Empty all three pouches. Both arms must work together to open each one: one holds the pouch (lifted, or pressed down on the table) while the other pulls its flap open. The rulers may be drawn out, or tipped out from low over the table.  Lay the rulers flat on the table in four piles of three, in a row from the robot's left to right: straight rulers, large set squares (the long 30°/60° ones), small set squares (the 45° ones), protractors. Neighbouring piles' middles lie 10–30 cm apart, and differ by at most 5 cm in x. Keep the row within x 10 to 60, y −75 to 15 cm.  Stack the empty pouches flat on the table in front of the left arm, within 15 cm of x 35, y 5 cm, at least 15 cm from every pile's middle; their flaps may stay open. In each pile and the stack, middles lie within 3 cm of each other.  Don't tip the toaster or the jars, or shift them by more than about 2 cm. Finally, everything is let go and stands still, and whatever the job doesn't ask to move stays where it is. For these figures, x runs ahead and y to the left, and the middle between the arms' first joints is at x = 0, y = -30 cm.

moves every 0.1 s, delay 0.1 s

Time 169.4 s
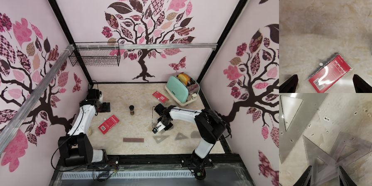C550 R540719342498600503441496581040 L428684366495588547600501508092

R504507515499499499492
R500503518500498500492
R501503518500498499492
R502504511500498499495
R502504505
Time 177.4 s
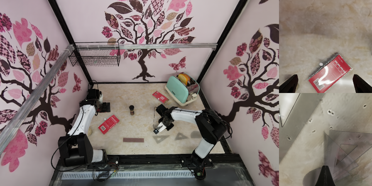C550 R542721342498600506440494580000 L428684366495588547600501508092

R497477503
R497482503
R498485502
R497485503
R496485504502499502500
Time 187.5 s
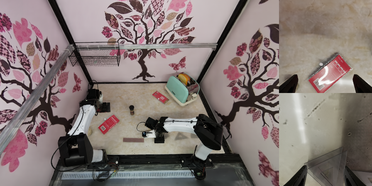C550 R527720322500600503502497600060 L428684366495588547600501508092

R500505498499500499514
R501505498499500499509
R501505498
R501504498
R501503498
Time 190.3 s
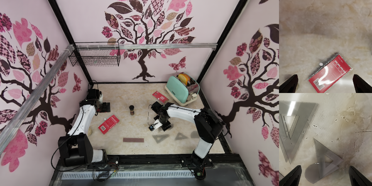C550 R535713343500600503448498586079 L428684366495588547600501508092

R505495512500490499500
R505495512500490500500
R505495510500493499500
R504495506499495499500
R502494504499497499500
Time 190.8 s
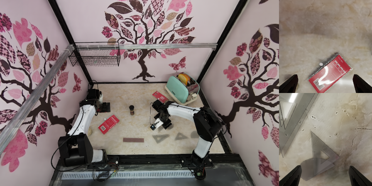C550 R536714346499600503440498580079 L428684366495588547600501508092

R503494503
R503495503
R503495503
R503496502
R503497500
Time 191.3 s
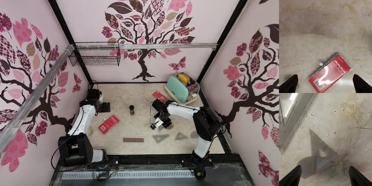C550 R537713347500600502438498579079 L428684366495588547600501508092

R502499499
hold
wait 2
R500506502
R501513503501501501500
R502519503
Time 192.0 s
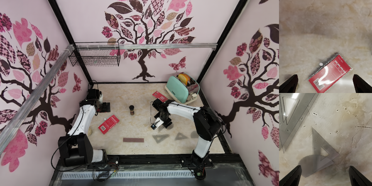C550 R537713347500600501438499578079 L428684366495588547600501508092

R503524502501502501500
R502524501
R501522502
R499518502
R499515501
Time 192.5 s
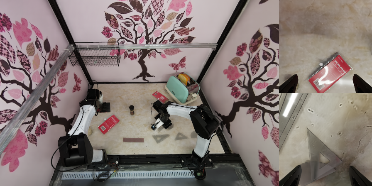C550 R538719348500600501439499579079 L428684366495588547600501508092

R500514500
R500513499
R501511498
R501509498
R501507498
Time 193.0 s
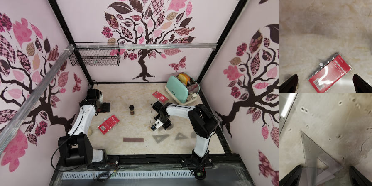C550 R538722348500600502439498579079 L428684366495588547600501508092

R501507498
R501507497500501500495
R502507497499501500495
R501506497499501500492
R500506498500501500492
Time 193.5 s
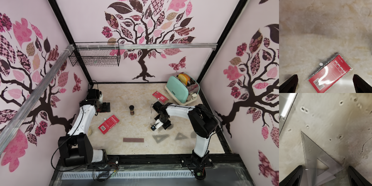C550 R538722348500600502439498579074 L428684366495588547600501508092

R500506499500501500492
R499505500500501500492
R499505500501501501492
R498505501501500501492
R498505501501500501492
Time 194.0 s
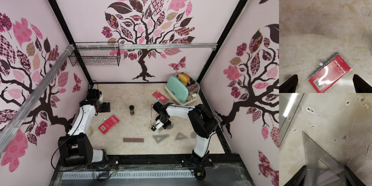C550 R539722347501600500439500579059 L428684366495588547600501508092

R498505502501500501492
R498505502501501501492
R498505502501501501495
R498505502501501501506
R498496502
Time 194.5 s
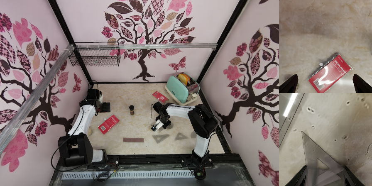C550 R539722347501600501439500579057 L428684366495588547600501508092

R498488502
R498480502
R497471503
R497472503
R497475502
R499480500
R499483500
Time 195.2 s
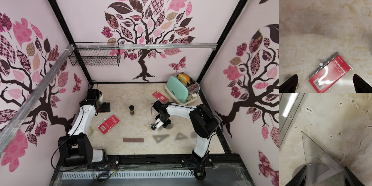C550 R538720348501600501439500579057 L428684366495588547600501508092

R499483501
R498483501
R498485501
R499490501
R500496499
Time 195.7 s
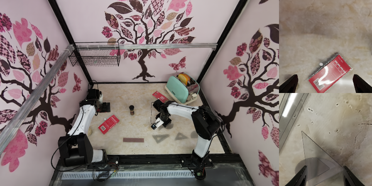C550 R538716348500600502440498580057 L428684366495588547600501508092

hold
hold
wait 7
R508500494500503500500
R517499488500507500500
R529498480500512500500
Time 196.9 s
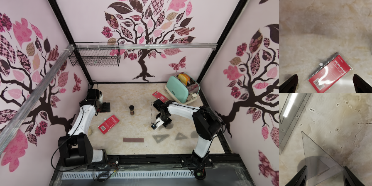C550 R539715347500600502441499581057 L428684366495588547600501508092

R537497475500515500500
R539497474500517500500
R538498474500518500500
R538500474500518500500
R538500472499518500500
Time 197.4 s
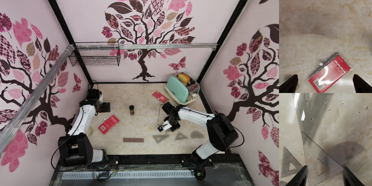C550 R553712338500600503457497590057 L428684366495588547600501508092

R539501471498517499500
R539501469497517499500
R538501469497516499500
R527503475496512499500
R521510478496509499500
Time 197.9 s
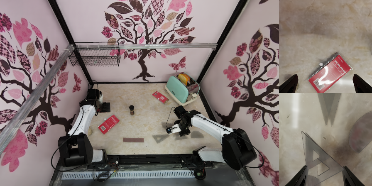C550 R567710331500600505477495597057 L428684366495588547600501508092

R517517480496507499500
R515518482496506499500
R509517490498503500500
R503517498
R501518499
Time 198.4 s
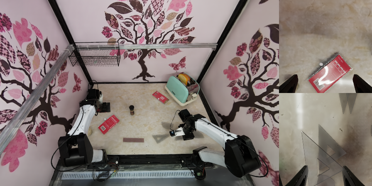C550 R574714324501600502487498599057 L428684366495588547600501508092

R500518499
R500514499
R501513499
R501513498
R501513497
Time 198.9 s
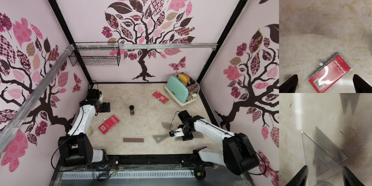C550 R574717325501600503488497599057 L428684366495588547600501508092

R501513496
R501513497
R501511496
R501510496
R501508496499500500514
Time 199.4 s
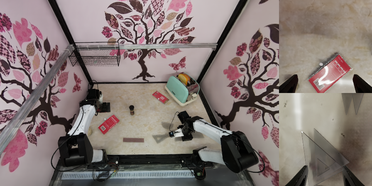C550 R574720325501600503488497599057 L428684366495588547600501508092

R502507495498500499514
R502507495498500499509
R502507495
R502506495
R501503497
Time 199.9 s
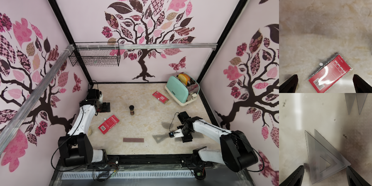C550 R574721324501600502488498599070 L428684366495588547600501508092

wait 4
R500493500
R500486500
R498473503500501500507
R494460508501502500507
R484466518501506500500
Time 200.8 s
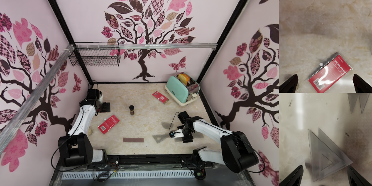C550 R574718325501600502489498599075 L428684366495588547600501508092

R476479522499510500500
R478492518497511499500
R476497521498514499500
R473495526500515500500
R475494526502513501500
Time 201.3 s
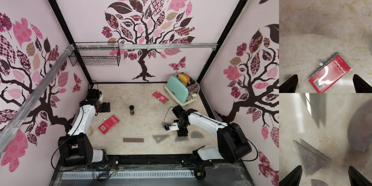C550 R567713332502600500497500600077 L428684366495588547600501508092

R477495527502514501500
R479495523502513501500
R479496522502512501500
R481495519503510501500
R485495516503509501500
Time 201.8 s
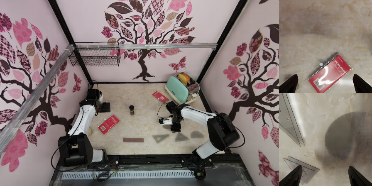C550 R559713341502600499513500599077 L428684366495588547600501508092

R487495515502507501500
R488495514502506501500
R489496513502505501500
R489496512502504501500
R489496512502504501500
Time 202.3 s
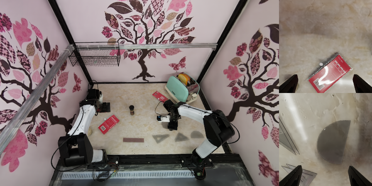C550 R555713345502600500522500597077 L428684366495588547600501508092

R489495512502503501500
R491495509
R493495507
R495495505
R495495505
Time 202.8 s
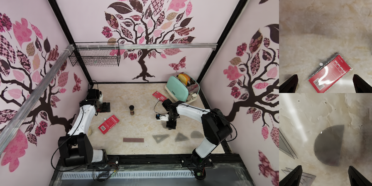C550 R554713346502600500526499597077 L428684366495588547600501508092

R495495505
R496496504
R498498502
hold
hold
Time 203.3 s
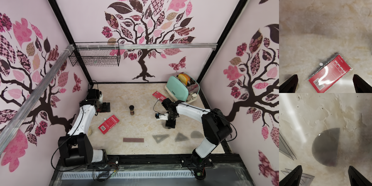C550 R552712348501600502526498597077 L428684366495588547600501508092

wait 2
R500507499
R500513499
R500519499500499500500
R500524498
R500523498
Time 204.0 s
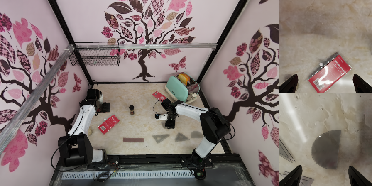C550 R552715348502600501525499597077 L428684366495588547600501508092

R499521499501498501500
R499517501
R500514500
R500513500
R500513499
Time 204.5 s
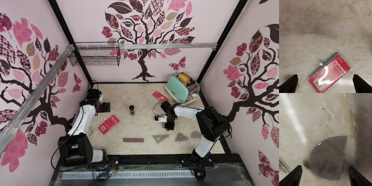C550 R552721348502600501525499597077 L428684366495588547600501508092

R501511498
R501508497
R501506497
R501505497
R501505497500499500495
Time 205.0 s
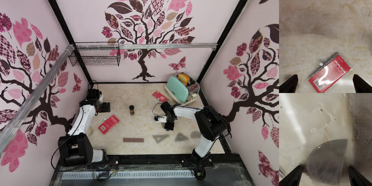C550 R552722348501600502525498597077 L428684366495588547600501508092

R502505497500499500495
R502504497500499500492
R502504497500499500492
R502504498500499500492
R502504498500499499492
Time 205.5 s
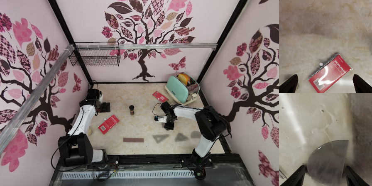C550 R551722348501600502525498597065 L428684366495588547600501508092

R502504498500500499492
R502504499500500499492
R503504499499500499492
R503504498499500498492
R503504498499500498495
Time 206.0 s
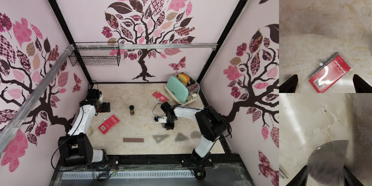C550 R551722347500600502524498597056 L428684366495588547600501508092

R503504499499500498495
R503496499499500498506
R503487499
R502479500
R502470500
R501471501
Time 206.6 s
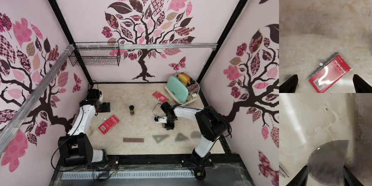C550 R552722347501600500524499597055 L428684366495588547600501508092

R499474504
R499480504
R499484504
R498484505503500501500
R498486506503500502500
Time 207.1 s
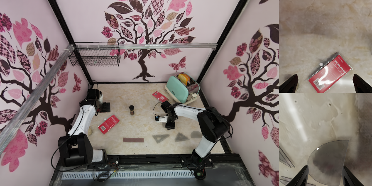C550 R552719346503600499524501597055 L428684366495588547600501508092

R498490504
R500496502
hold
hold
hold
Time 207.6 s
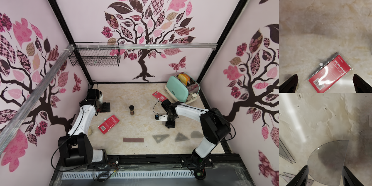C550 R552715347501600502523498597055 L428684366495588547600501508092

hold
R499501500500523500500
R499501500500546500500
R499501500500565500500
R500501501500575501500
R500501501500580501500
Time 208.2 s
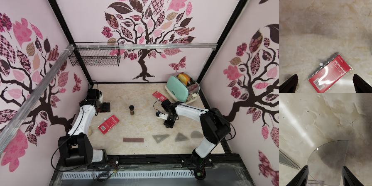C550 R553715348502600501558498581055 L428684366495588547600501508092

R500501500500583501500
R499501500500584501500
R499501500500585501500
R500501500500585501500
R500501500500585501500
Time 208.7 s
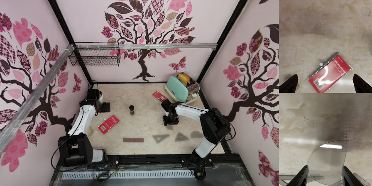C550 R554715347502600500600498508055 L428684366495588547600501508092

R510500497500566501500
R520500494500547500500
R533499489500533500500
R542499486500527499500
R543500484499523499500
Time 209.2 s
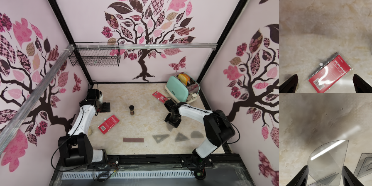C550 R560714344500600499577499436055 L428684366495588547600501509092

R543500483499521499500
R543501482498519499500
R542502481498518499500
R542502481498519499500
R542502480498521499500
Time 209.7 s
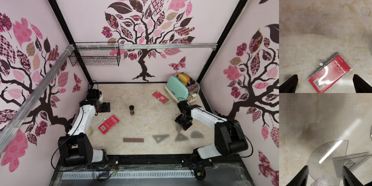C550 R576712339499600500558501419055 L428684366495588547600501509092

R530503483498516499500
R529503483497516499500
R532503483497519499500
R539503480497523499500
R542503479497525499500
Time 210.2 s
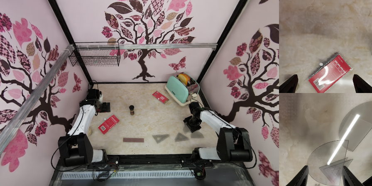C550 R590711335499600501537501407055 L428684366495588547600501509092

R539504479497524499500
R535505480497523500500
R523506484497516500500
R515512487497510500500
R511517489497507500500
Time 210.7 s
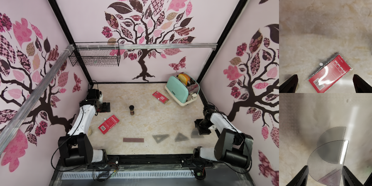C550 R606710329499600501503501400055 L428684366495588547600501509092

R508517490498505500500
R506519494498503499500
R503519498
R503520499
R503519499
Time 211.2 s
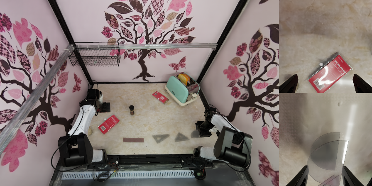C550 R607714326498600499499499400055 L428684366495588547600501509092

R503515499
R502514498
R502515498
R502513497
R502513497
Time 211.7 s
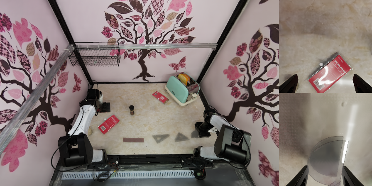C550 R608718327498600499499499400055 L428684366495588547600501509092

R502513497
R501512496
R501511495
R501509496499501499514
R501508496499501499514
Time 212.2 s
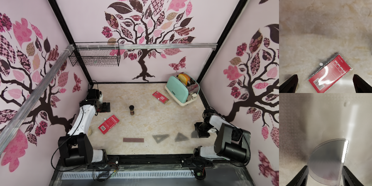C550 R608720327498600500499500400058 L428684366495588547600501509092

R501508495498501499509
R501507495
R501506496
R502504497
R502502499
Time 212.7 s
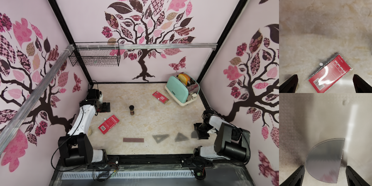C550 R607721326498600499499499400068 L428684366495588547600501509092

hold
hold
hold
hold
hold
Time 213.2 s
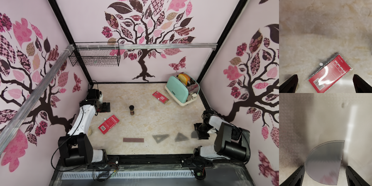C550 R608722326499600499499499400068 L428684366495588547600501509092

R499491499 L506499495498502497494
R499482499 L512497491497504494494
R496470502500497501495 L524495483494507488488
R494460508502494500495 L534491478492511483488
R488466513502486500492 L540487474491513479488
R481477512501479501492 L544485471490515477488
